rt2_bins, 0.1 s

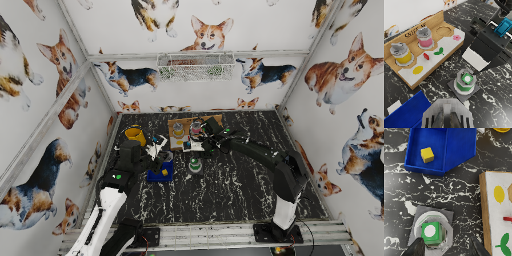R 327 42 150, 13 60 -79, 97 11 24, 43. L 268 167 242, 63 -59 -51, -68 -73 1, 8. Camera -119 58 878, 64 -1 -77, -3 -100 -1

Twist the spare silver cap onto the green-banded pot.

0 128 128 128 128 128 128 135 128 128 128 128 128 128 255
